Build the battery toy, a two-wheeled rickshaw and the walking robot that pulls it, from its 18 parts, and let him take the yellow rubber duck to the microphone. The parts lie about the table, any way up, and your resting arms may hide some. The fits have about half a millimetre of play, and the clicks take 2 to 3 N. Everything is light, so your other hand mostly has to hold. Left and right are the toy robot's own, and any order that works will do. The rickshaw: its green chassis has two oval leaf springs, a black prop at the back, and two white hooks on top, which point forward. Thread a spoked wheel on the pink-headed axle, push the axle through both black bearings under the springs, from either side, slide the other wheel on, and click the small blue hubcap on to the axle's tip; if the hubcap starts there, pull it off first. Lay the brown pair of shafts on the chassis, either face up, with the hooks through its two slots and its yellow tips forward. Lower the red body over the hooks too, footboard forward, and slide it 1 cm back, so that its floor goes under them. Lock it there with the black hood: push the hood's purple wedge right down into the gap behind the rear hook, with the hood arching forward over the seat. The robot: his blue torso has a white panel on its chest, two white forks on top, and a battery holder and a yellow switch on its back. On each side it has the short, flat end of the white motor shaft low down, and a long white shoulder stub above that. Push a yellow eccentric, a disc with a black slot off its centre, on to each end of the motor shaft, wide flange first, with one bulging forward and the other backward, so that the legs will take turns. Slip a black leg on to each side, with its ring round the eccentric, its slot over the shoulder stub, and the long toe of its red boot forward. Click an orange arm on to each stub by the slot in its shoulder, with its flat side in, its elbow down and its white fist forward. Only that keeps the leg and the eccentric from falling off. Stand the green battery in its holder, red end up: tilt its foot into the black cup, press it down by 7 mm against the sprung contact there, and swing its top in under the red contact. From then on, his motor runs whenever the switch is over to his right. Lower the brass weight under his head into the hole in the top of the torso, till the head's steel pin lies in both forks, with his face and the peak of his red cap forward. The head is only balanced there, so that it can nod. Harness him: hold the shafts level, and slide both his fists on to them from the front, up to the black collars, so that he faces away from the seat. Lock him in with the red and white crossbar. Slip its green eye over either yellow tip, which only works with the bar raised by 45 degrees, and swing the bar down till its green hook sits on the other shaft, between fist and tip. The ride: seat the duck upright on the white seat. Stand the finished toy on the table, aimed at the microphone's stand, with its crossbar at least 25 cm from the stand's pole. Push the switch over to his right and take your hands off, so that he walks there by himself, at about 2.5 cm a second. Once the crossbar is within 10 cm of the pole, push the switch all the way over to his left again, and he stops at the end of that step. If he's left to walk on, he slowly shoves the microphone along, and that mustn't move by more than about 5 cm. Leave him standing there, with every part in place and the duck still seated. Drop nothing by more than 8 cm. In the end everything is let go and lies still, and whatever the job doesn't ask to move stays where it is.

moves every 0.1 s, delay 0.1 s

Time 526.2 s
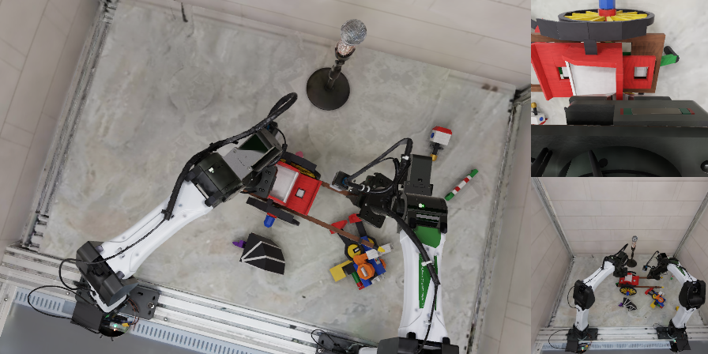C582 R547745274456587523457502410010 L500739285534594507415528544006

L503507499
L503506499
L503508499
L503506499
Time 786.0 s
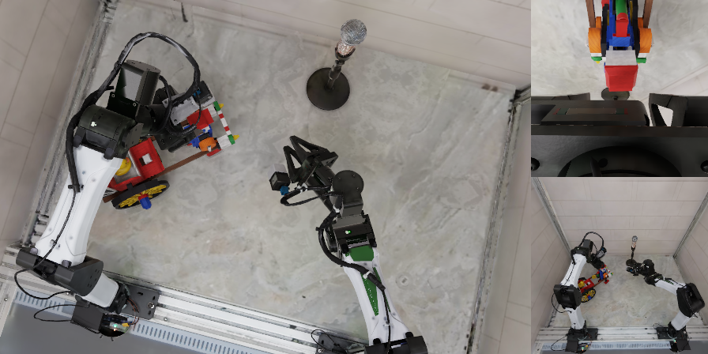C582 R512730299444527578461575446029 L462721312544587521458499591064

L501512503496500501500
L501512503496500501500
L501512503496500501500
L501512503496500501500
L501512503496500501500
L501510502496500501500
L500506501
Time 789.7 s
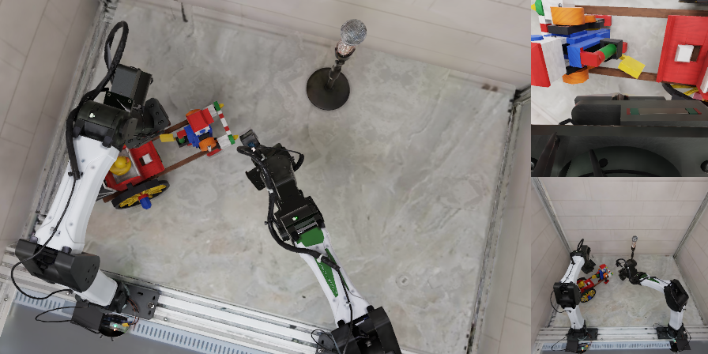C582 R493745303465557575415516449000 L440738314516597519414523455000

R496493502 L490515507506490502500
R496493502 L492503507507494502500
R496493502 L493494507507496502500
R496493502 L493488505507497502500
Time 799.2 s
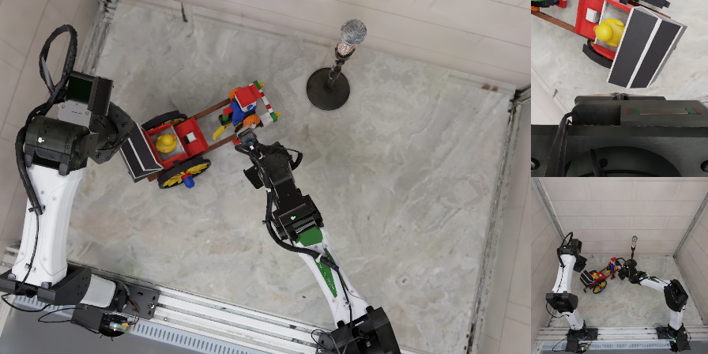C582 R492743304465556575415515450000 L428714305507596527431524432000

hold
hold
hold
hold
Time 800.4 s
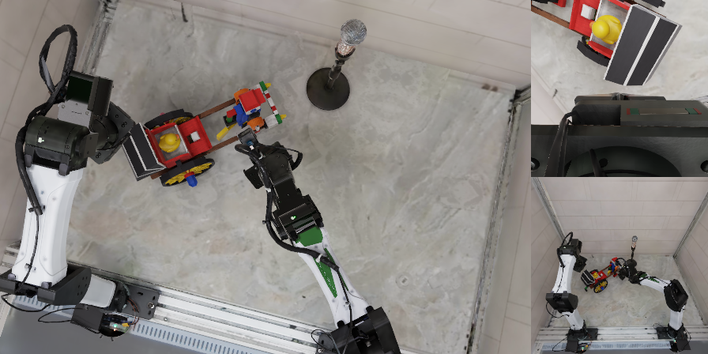C582 R492743304465556575415515450000 L428714305507596527431524432000

hold
hold
hold
hold
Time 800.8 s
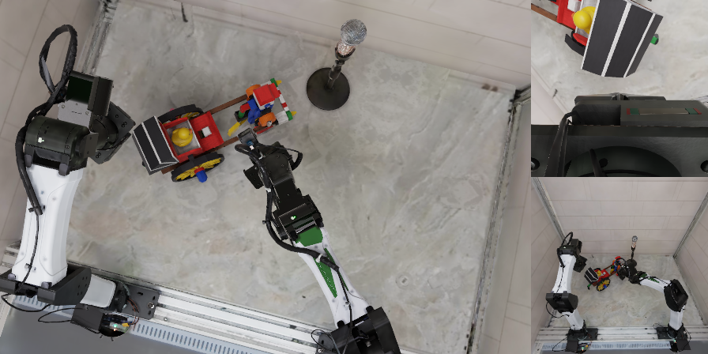C582 R492743304465556575415515450000 L428714305507596527431524432000

hold
hold
hold
hold
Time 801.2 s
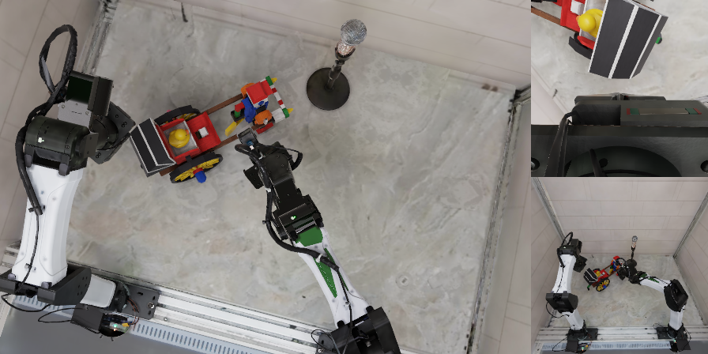C582 R492743304465556575415515450000 L428714305507596527431524432000

hold
hold
hold
hold
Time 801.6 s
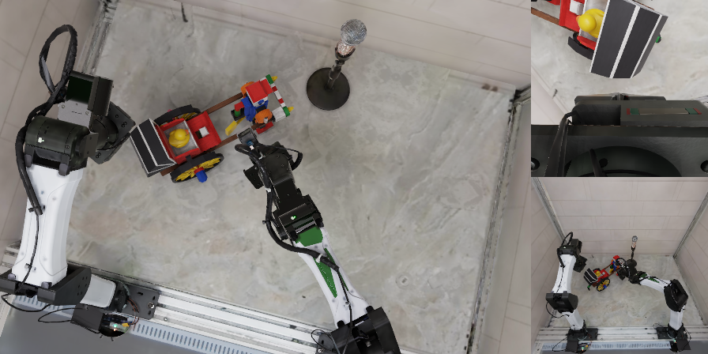C582 R492743304465556575415515450000 L428714305507596527431524432000

hold
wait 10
R498501505
R496503510
R495505515
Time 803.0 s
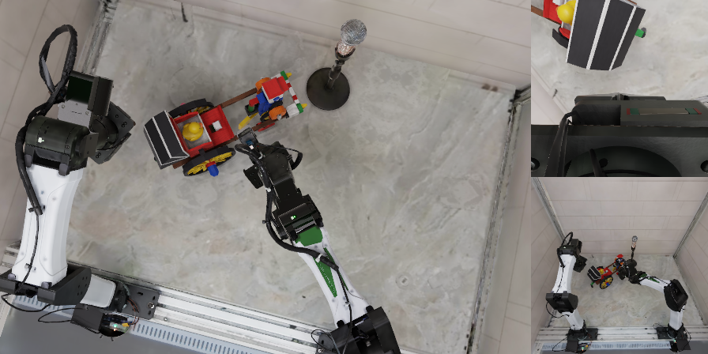C582 R492743305465556575415515450000 L428714305507596527431524432000

R497507516
R500508518
R504507519
R509510520
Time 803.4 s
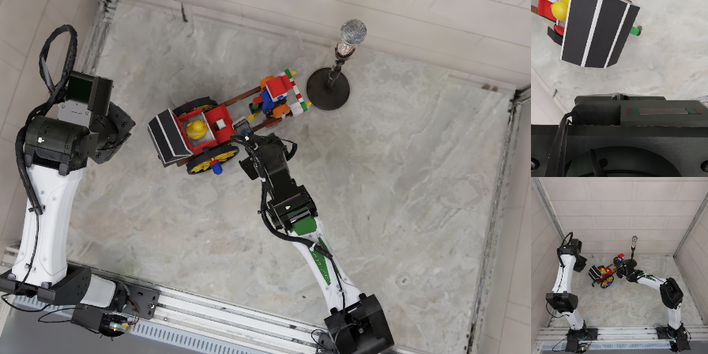C582 R489744310465556576415515450000 L428714305507596527431524432000

R515514521
R513512526
R507507531
R497502532
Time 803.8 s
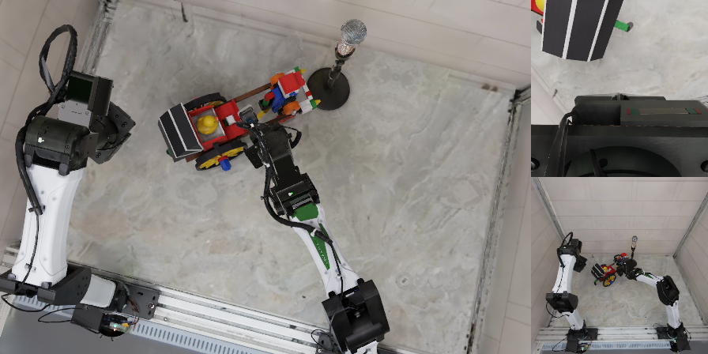C582 R492748318467556576414515451000 L428714305507596527431524432000

R492501529
R492503526
R493507526
R499508517498501498500
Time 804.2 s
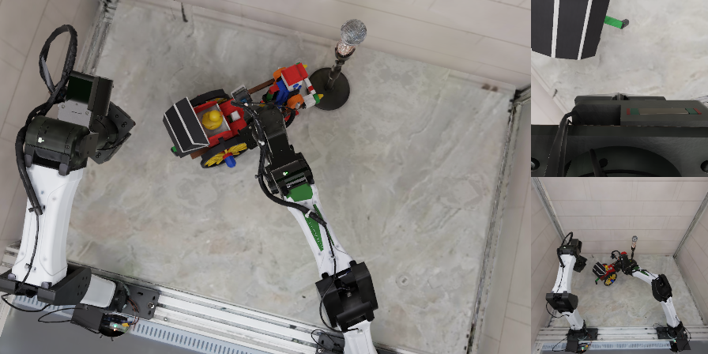C582 R488746327464554576415514449000 L428714305507596527431524432000

R504510507498501497500
R507510500497501497500
R507509500497501497500
R508502496498501497500
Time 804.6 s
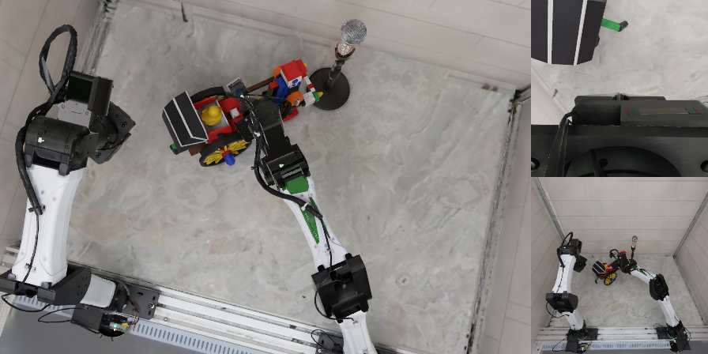C582 R486746331463554576415514449000 L428714305507596527431524432000

R509495492498501498500
R511480486498501498500
R513465481498501498500
R515448477
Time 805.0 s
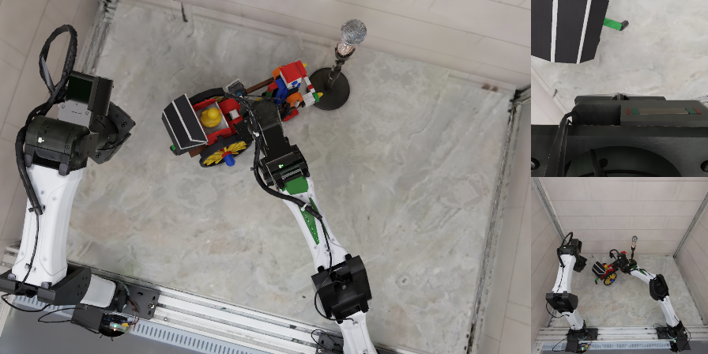C582 R486746329464556574415513448000 L428714305507596527431524432000

R515435477
R513447483503502499500
R510464489
R508481494
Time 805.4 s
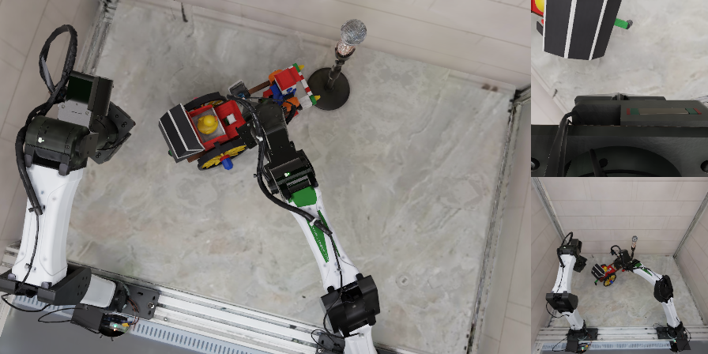C582 R488733324465556575415514449000 L428714305507596527431524432000

R507490496
R507489497
R507488498
R505487498
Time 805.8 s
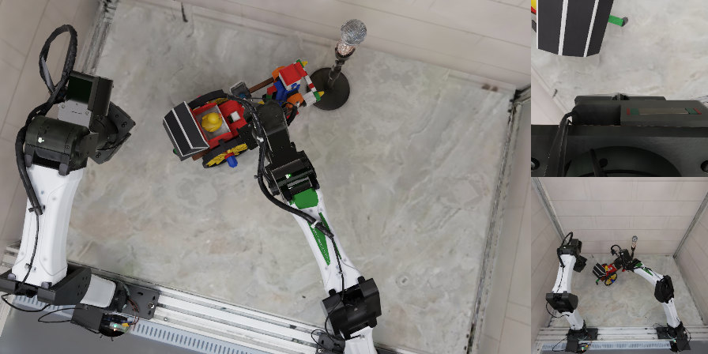C582 R489733324466557574415515450000 L428714305507596527431524432000

R504487498
R504486498
R504486498
R504486498
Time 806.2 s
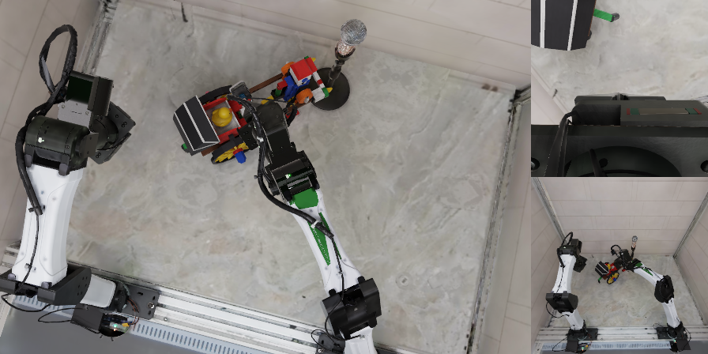C582 R489733324466558574415515450000 L428714305507596527431524432000

R504486498
R504486498
R503486498
R503487498
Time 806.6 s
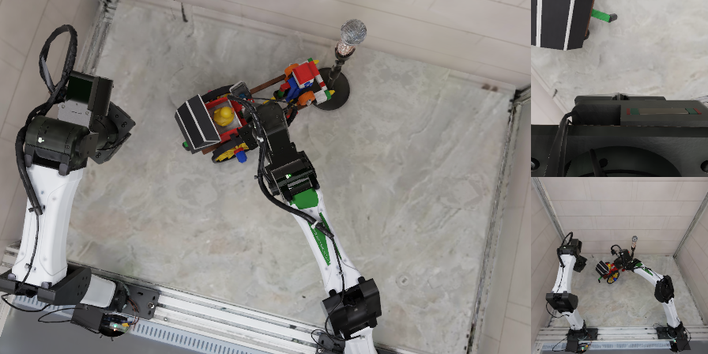C582 R489732323466558574415515450000 L428714305507596527431524432000

R503488498
R503488498
R502488498
R502488498
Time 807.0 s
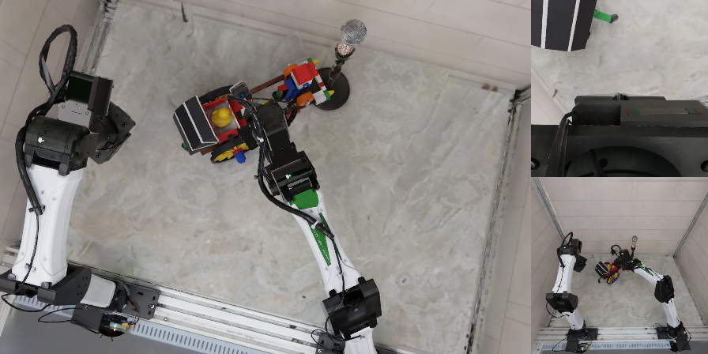C582 R489732323466558574415515450000 L428714305507596527431524432000

R503488498
R503488498
R503488498
R502488498
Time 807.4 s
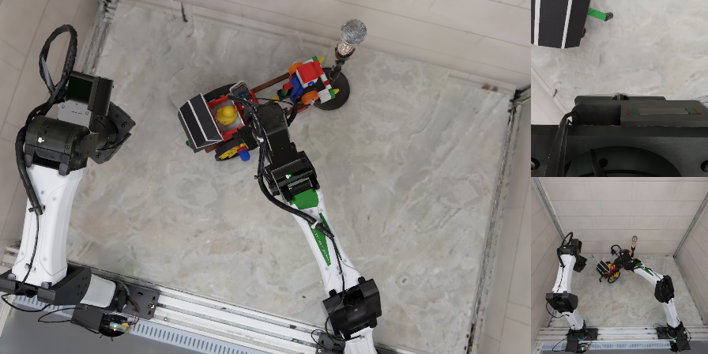C582 R489732323466558574415515450000 L428714305507596527431524432000

R502488498
R502488498
R503488498
R503488498
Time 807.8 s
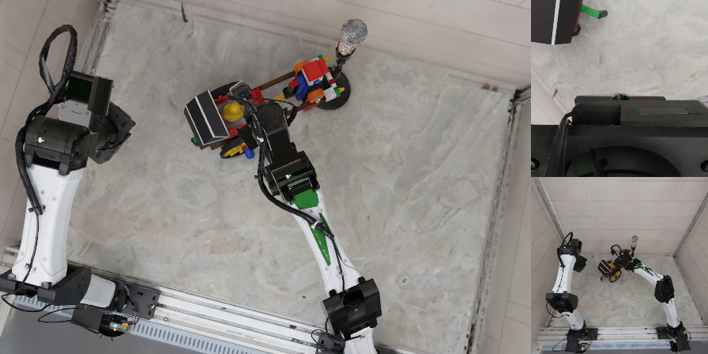C582 R489732323466558574415515450000 L428714305507596527431524432000

R502489498
R502492499
R502495499
R502495499
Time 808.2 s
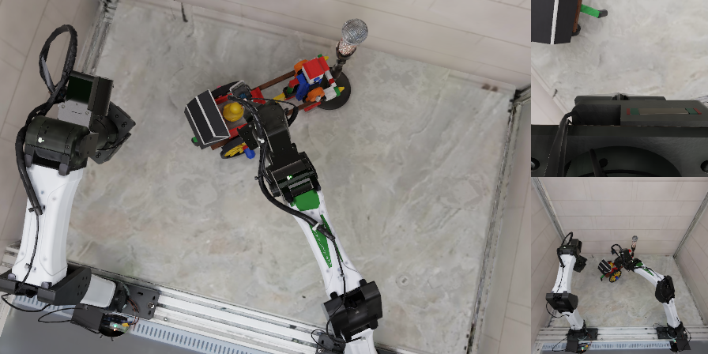C582 R489730323466557575415515450000 L428714305507596527431524432000

R501496499
R501495499
R501495499
R502495499
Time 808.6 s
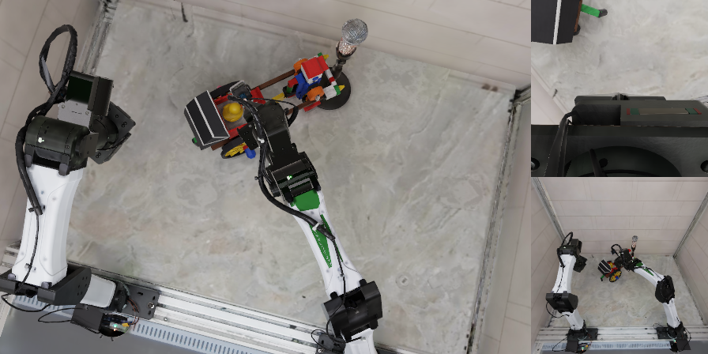C582 R489730323466557575415515450000 L428714305507596527431524432000

R502495499
R502495499
R501495499
R513504499
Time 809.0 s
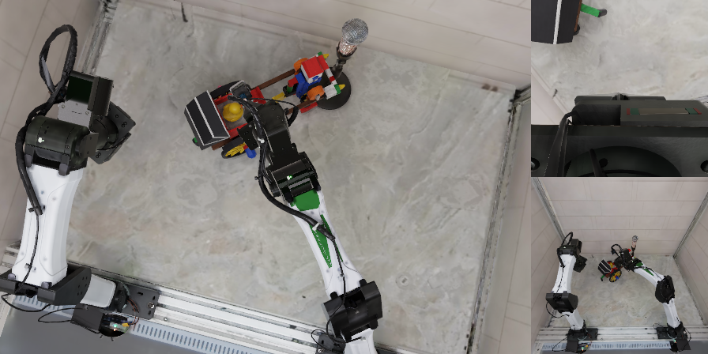C582 R489730323466557575415515450000 L428714305507596527431524432000

R524512499
R534520499
R537521503
R534520503503499501500
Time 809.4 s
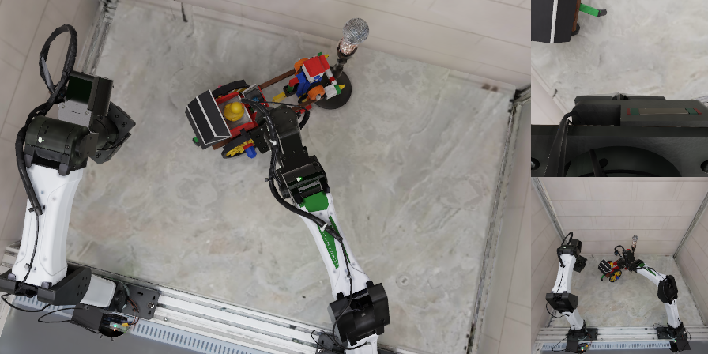C582 R496735322468559574414515451000 L428714305507596527431524432000

R529518502504498502500
R527517501504498502500
R527515502505498502500
R516512507505497502500
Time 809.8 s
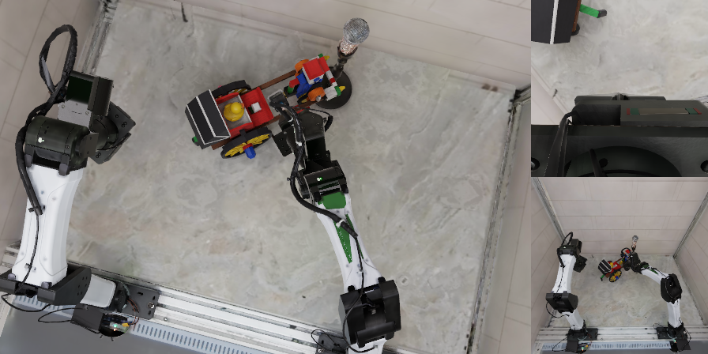C582 R510745322471560574413515454000 L428714305507596527431524432000

R506509511505497502500
R493503520504496502500
R487506526502496502500
R483510533501497501500
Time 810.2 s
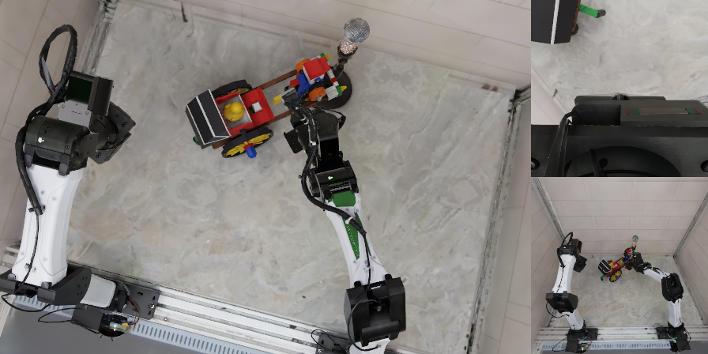C582 R514744326470556578412516455000 L428714305507596527431524432000

R484519531497497500500
R484526527495497499500
R483528525494498499500
R487528515494498499500
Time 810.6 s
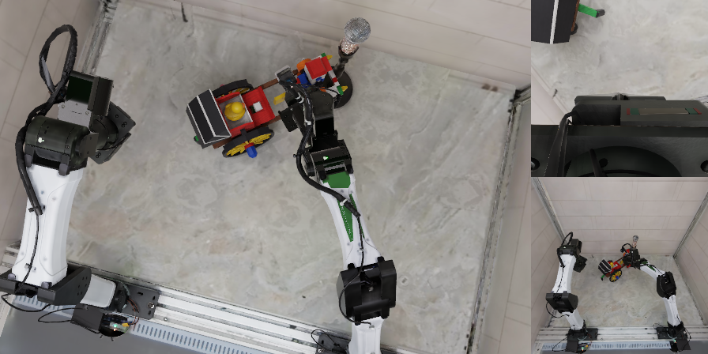C582 R511741337469551580412517455000 L428714305507596527431524432000

R492528506493498499500
R497528499493499499500
R498525500494499499500
R498518496495499499500
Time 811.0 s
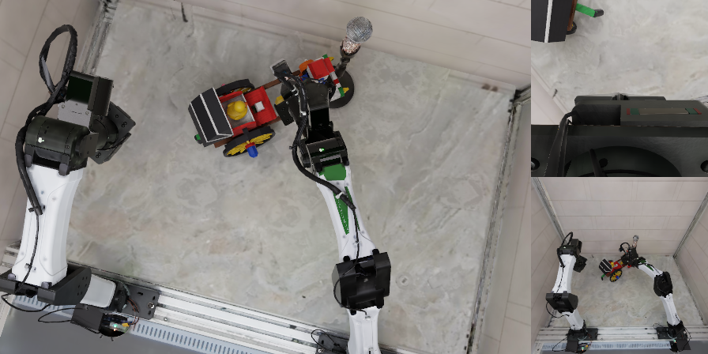C582 R509742340469553579413517454000 L428714305507596527431524432000

R499511492496499499500
R500496487496499500500
R501479481497499500500
R502460477
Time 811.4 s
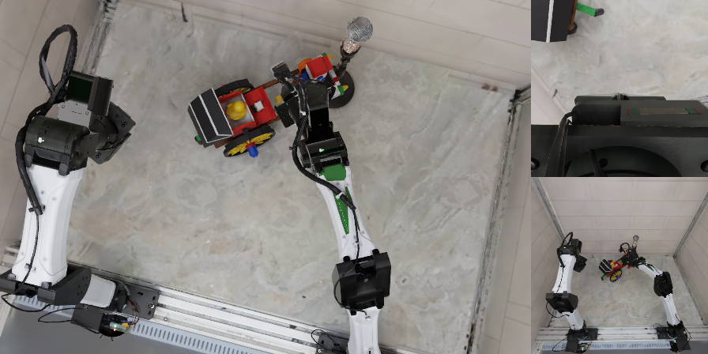C582 R510743338469556577413516454000 L428714305507596527431524432000

R502447476
R501463482
R499485489
R498504495497499500500
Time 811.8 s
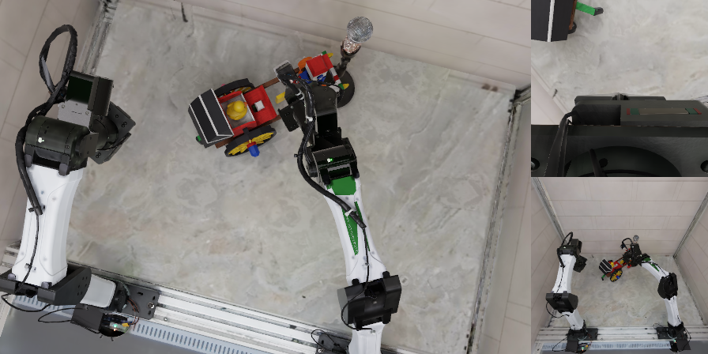C582 R511727333469553579413517454000 L428714305507596527431524432000

R497511497496499499500
R497510498497499500500
R497508499
R497507500
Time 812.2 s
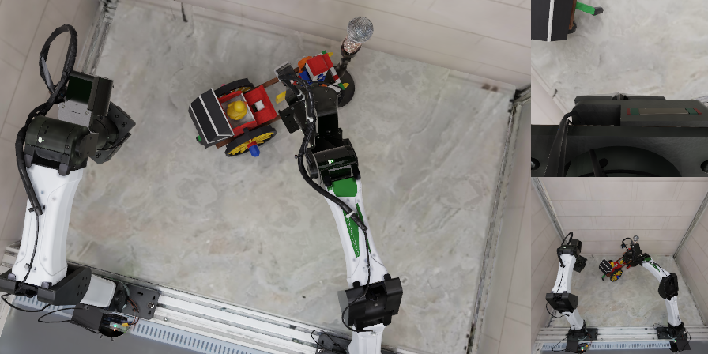C582 R511728332469555578413516454000 L428714305507596527431524432000

R497507500
R497507500
R496507500
R497507500
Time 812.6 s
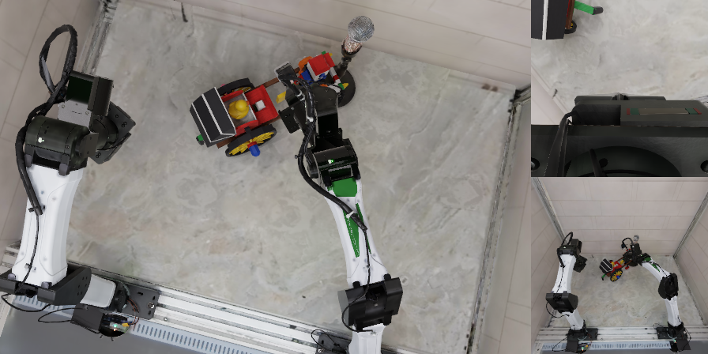C582 R511728332469555577413516454000 L428714305507596527431524432000

R497506500
R496507500
R497507500
R497507500
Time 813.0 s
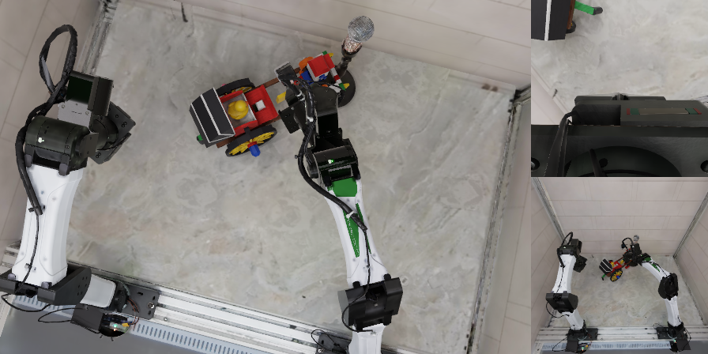C582 R511728332469555577413516454000 L428714305507596527431524432000

R497506500
R496506500
R496507500
R497507500
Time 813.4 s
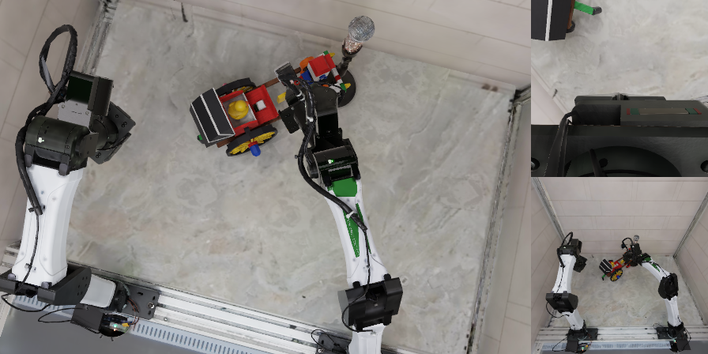C582 R511728332469555577413516454000 L428714305507596527431524432000

R497506500
R496506500
R497506500
R496506500
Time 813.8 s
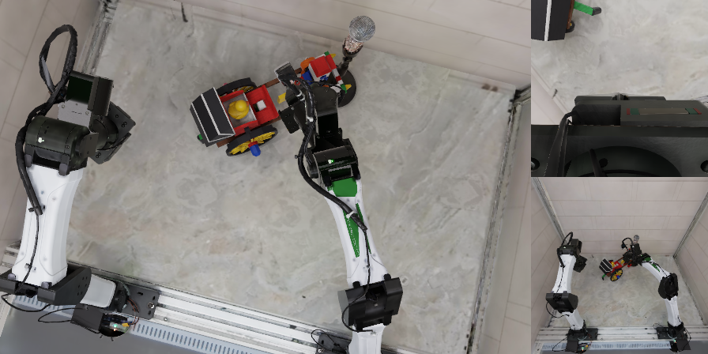C582 R511728332469555577413516454000 L428714305507596527431524432000

R497506500
R497506500
R497506500
R497506500
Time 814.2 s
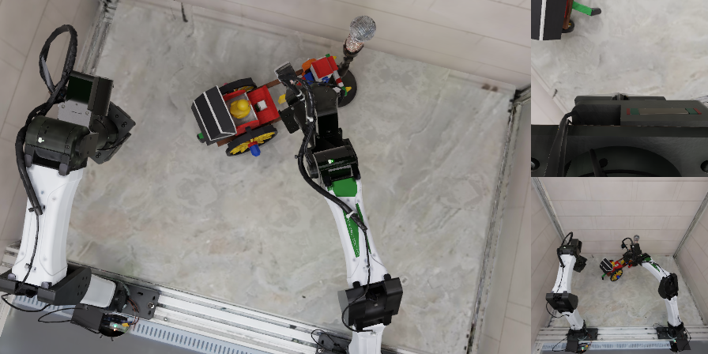C582 R511728332469555577413516454000 L428714305507596527431524432000

R496506500
R497506500
R496506500
R497506500
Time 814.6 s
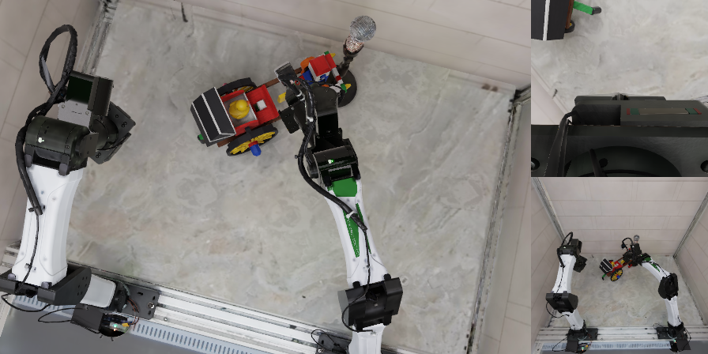C582 R511728332469555577413516454000 L428714305507596527431524432000

R496506500
R496506500
R496506500
R497506500
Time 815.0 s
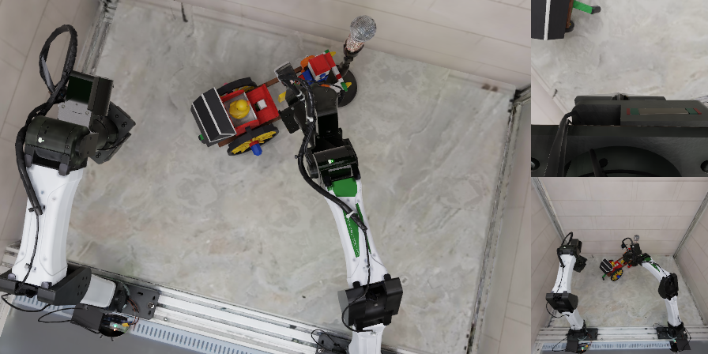C582 R511728332469555577413516454000 L428714305507596527431524432000

R497506500
R497506500
R500514497
R504523494
R508531491
